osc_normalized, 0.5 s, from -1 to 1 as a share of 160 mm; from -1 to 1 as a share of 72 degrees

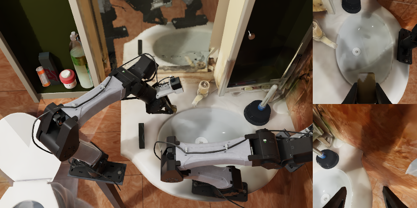R 97 -406 251, 49 -56 -67, -75 -67 0, 58. L 209 -10 190, 1 -69 -72, -95 -24 21, 26. Camera -271 -38 1051, 49 8 -87, 15 -99 0

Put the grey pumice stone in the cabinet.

[0.000, 0.000, 0.000, 0.000, 0.000, 0.000, -0.26, -0.002, 0.820, 0.150, 0.022, -0.052, 0.378, 0.55]
